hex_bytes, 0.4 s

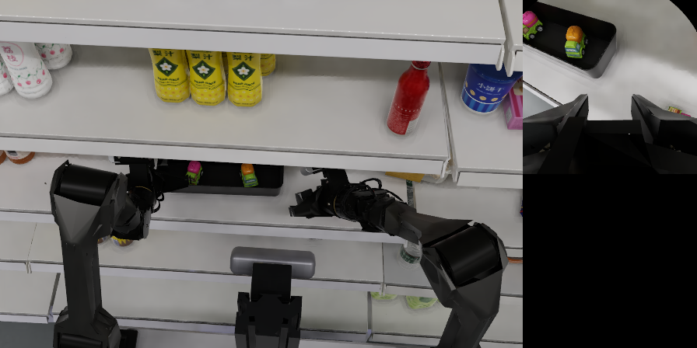R 99 1160 583, -42 76 50, 88 20 43, 42. L -218 1202 679, 10 50 86, -99 12 5, 25. Camera 1248, 0 88 48, 100 0 0

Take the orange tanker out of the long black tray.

89568D8C35BD8C985882675C7DF61180396480EB0C
